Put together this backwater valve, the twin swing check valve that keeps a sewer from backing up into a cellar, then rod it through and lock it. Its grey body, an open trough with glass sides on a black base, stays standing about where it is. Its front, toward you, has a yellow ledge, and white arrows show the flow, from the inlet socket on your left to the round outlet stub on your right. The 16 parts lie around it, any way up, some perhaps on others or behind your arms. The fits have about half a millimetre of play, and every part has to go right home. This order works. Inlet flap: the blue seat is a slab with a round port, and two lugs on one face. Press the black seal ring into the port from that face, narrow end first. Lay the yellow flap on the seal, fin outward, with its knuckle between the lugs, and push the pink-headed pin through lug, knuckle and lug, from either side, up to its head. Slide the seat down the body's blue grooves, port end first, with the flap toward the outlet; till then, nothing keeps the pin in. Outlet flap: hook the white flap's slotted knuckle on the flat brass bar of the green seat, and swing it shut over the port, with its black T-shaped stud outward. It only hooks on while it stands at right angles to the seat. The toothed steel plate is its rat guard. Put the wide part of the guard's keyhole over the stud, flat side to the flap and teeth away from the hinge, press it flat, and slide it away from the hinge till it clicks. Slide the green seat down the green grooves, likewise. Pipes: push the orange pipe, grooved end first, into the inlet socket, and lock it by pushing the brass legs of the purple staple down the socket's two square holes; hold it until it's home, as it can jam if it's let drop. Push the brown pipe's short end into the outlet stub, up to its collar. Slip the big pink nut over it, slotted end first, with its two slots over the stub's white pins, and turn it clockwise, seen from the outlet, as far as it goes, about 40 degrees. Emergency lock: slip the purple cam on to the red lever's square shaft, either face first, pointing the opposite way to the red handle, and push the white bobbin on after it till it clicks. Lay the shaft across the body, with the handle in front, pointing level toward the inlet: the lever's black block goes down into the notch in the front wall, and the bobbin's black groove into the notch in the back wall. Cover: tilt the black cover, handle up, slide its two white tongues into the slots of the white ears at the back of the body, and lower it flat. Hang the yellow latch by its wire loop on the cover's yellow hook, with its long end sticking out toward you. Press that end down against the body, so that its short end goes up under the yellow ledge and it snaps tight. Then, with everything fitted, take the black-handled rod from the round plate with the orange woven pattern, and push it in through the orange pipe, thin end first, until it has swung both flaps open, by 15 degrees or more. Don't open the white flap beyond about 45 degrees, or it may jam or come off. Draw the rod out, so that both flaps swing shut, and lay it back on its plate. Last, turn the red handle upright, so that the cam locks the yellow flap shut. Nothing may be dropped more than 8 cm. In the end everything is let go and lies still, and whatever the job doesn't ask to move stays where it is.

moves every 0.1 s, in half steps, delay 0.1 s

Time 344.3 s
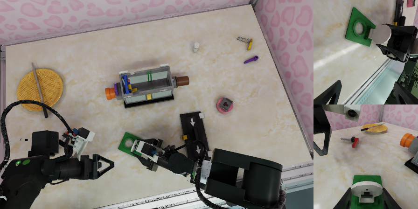C574 R483681265411526539540498592045 L464671250573568509569427499079

R503500505
R504500503
hold
R504502503
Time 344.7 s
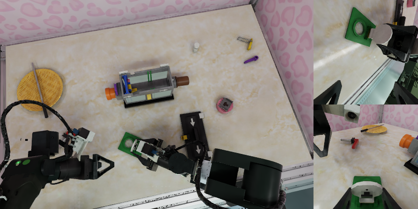C574 R483680265411525539540498592045 L464671250573568509569427499079

R502504502
R502504500
hold
R502504500
R502504500
R504504503
R503504505500502498490
R504504503
R504504503
R502504502
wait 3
R500502498
hold
hold
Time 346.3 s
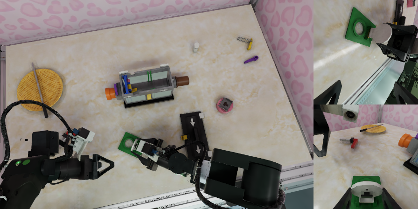C574 R483681265412525540541498591045 L464671250573568509569427499079

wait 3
R500506498
R498510498498498498490
R498510498
R498510498
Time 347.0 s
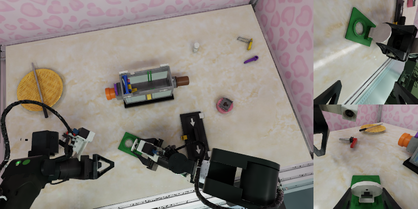C574 R483681266412525540541498591045 L464671250572568509569427499079

R498514498
R498516498499498496490
R498518498497498493490
R499520496497498493490
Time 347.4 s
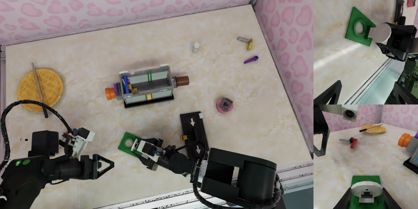C574 R483681266412524540541498591045 L464671250572568509569427499079

R499520496497498493490
R499518496497498493490
R498518498498498491490
R498518498498498491490
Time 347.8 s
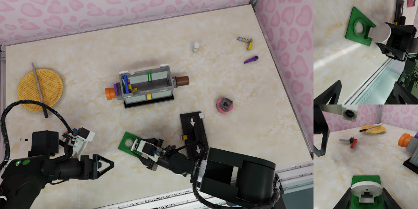C574 R483682266412524540541498591045 L464671250572568509569427499079

R498518498498498491490
R501518496497498493490
R503518496497500493490
R505518497497500493490
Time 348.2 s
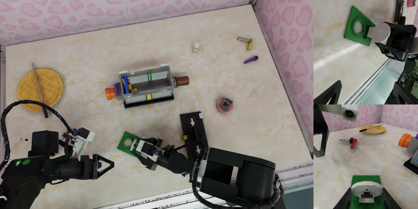C574 R483682266412524540541498591045 L464671250572568509569427499079

R504518499497500493490
R504516499497500493490
R504516499497500493490
R505516497497500493490
R505516497497500493490
R506510499
R506506499499498496490
R504500499
R505494497500496498490
R503490494500496500490
R503484494502496502490
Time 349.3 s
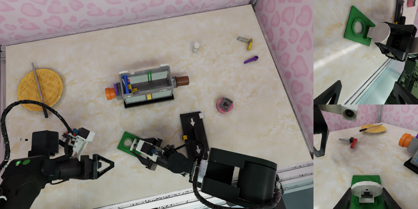C574 R483682266412526540541498591045 L464671250572568509569427499079

R501480496503496505490
R498478498505496507490
R498478498505496507490
R498478498502496509490
R498476498502496509490
R498478498502496509490
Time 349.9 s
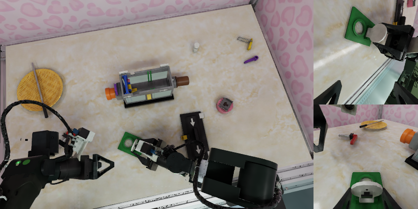C574 R483684265413528540541498591045 L464671250572568509569427499079

R498478498505496507490
R498476498505496507490
R498478498505496507490
R498478498503498507490
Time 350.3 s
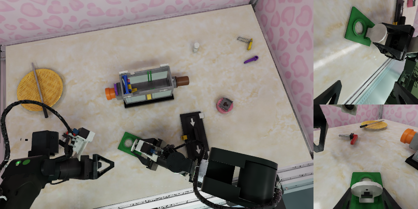C574 R483684265412528539540498592045 L464671250572568509569427499079

R498478498503498507490
R496478499503500507490
R494480501505500507490
R493480503505500507490
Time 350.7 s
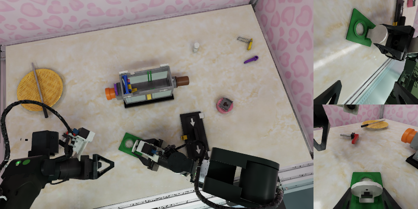C574 R484684265412529538539498592045 L464671250572568509569427499079

R493480505503500507490
R493480503502502509490
R493482503502502509490
R493482503503502507490
R495482507503502507490
R495484505503502507490
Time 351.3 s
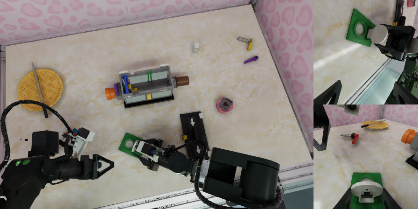C574 R484683265412528538539498592045 L464671250572568509569427499079

R495484505503502507490
R495488503
R497492504
R497496504
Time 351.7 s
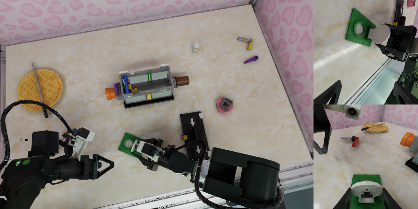C574 R483682265411526538539498592045 L464671250572568509569427499079

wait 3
R502504500
hold
R502504500
R500504498
hold
hold
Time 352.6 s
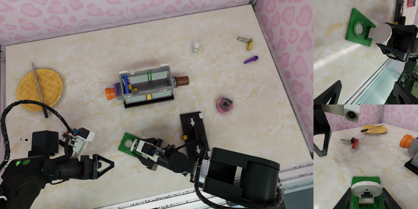C574 R483681265411524539539498592045 L464671250572568509569427499079

R504502499498498498490
R507500495
R507500495
R505500493
R507506493
R507508493499496496490
R507510493497496495490
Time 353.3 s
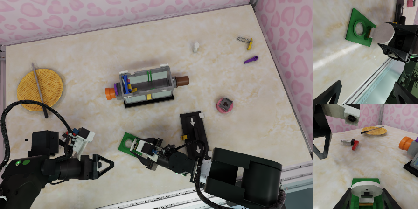C574 R483680265411523539540498592045 L464671250572568509569427499079

R507510493497496495490
R505508493
R503506494
R503506496
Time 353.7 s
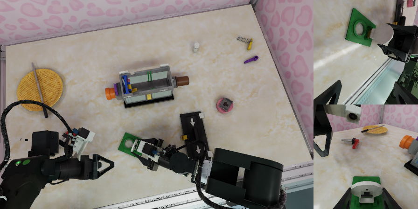C574 R483680265411525538539498592045 L464671250572568509569427499079

R502504500
hold
hold
hold
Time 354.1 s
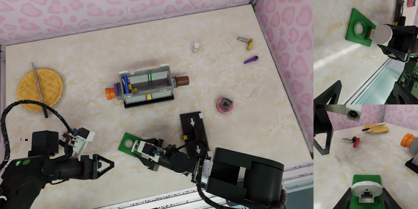C574 R484681265411526537538498593045 L464671250572568509569427499079

hold
R498504500500502498490
R498510502
R498510502
R497512504
R498514502500502498490
R498516502
R498520502501502496490
R497522504
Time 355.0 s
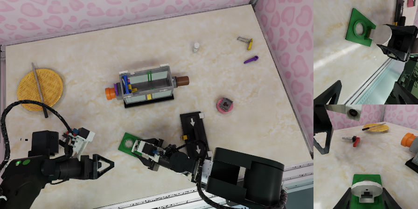C574 R484681265411526537538498593045 L464671250572568509569427499079

R497518504
R495518503
R496518501
R496518501
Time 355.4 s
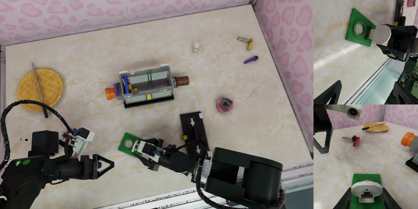C574 R484682265411526537538498593045 L464671250572568509569427499079

R498518502
R499514504
R497504504
hold
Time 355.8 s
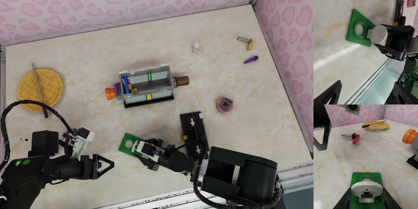C574 R484684265411528537538498593045 L464671250572568509569427499079

hold
hold
hold
R500502500496500491490
R496502499493500484490
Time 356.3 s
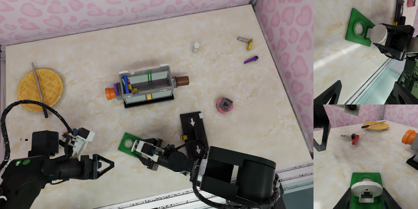C574 R483684265411527537538497592045 L464671250572568509569427499079

R494504501489500473490
R494504501486500467490
R494506501483500460490
R496512499480498456490
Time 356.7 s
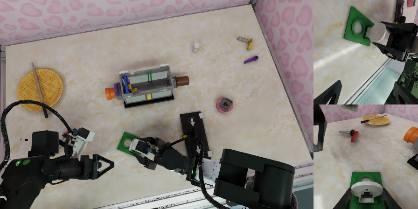C574 R482683266414535537538497592045 L464671250572568509569427499079

R501518496477500451490
R507524495475500449490
R512526490475500449490
R516526491475500451490
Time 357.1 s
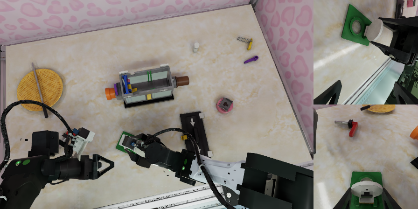C574 R478683267424555533537495593045 L464671250572568509569427499079

R521522488476500455490
R521516488475500457490
R523514488482500468490
R523514488484502479490
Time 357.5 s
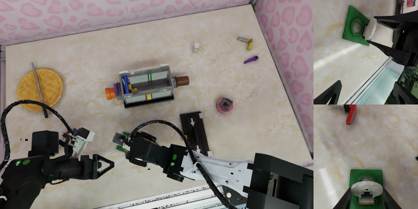C574 R477684267436571529536494593045 L464671250572568509569427499079

R525518486486502485490
R520514490490502490490
R514508490491502494490
R514508490491502494490
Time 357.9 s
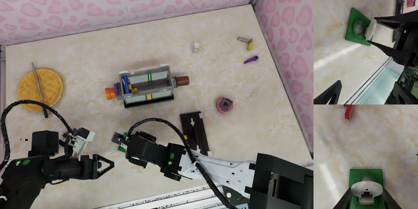C574 R478685267440575528536495593045 L464671250572568509569427499079

R514508490491500494490
R514508492491500494490
R512508492493500495490
R512508492495498495490
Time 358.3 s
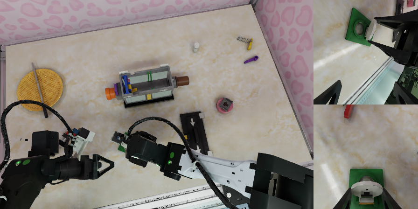C574 R479685267440576527537497593045 L464671250572568509569427499079

R510506492
R507506493
R507506495
R505506497
